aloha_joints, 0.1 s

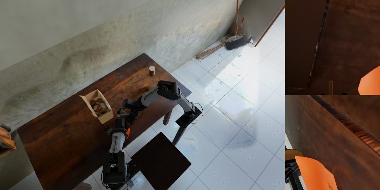R joints 46 125 70 -2 -46 40, 237 106 12, -25 77 -59, 21 -55 -81, 0. L joints -36 77 35 -40 -10 -50, 192 205 25, 21 5 -98, 24 -97 0, 18. Camera -175 300 1147, 41 -35 -84, -65 -76 0
[-0.630, 1.335, 0.612, -0.702, -0.168, -0.867, 0.19, 0.802, 2.174, 1.215, -0.043, -0.800, 0.695, 0.00]

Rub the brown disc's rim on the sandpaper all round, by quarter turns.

[-0.629, 1.341, 0.628, -0.727, -0.166, -0.866, 0.19, 0.804, 2.184, 1.209, -0.069, -0.775, 0.691, 0.00]
